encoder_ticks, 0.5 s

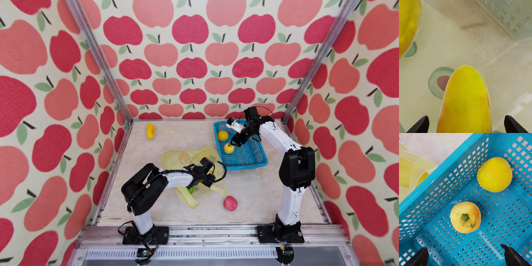R joints 13 115 101 -53 -17 -35, 452 -150 151, 29 36 -89, 78 -63 0, 78. L joints -47 102 50 -5 -7 -10, 291 20 29, 44 -32 -84, -58 -81 0, 80. Camera -115 58 891, 64 0 -77, -1 -100 -1
2196,3356,3196,1444,1858,1652,78,1514,3213,2622,1988,1972,1936,80

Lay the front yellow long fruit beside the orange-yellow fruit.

2197,3362,3196,1444,1859,1656,79,1513,3212,2619,1989,1973,1935,19
